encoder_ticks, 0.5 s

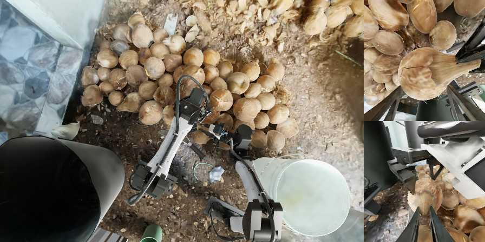R joints 25 113 60 23 -64 -26, 340 117 268, -4 98 -21, 100 4 -1, 17. L joints -2 105 92 -78 0 43, 336 201 269, -2 0 -100, -70 -71 1, 82. Camera 257 184 1045, 9 4 -100, 44 -90 0
2331,3330,2731,2310,1321,1748,17,2026,3242,3092,1159,2053,2539,82

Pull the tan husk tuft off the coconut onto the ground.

2330,3328,2725,2323,1330,1760,0,2027,3243,3094,1155,2058,2383,66
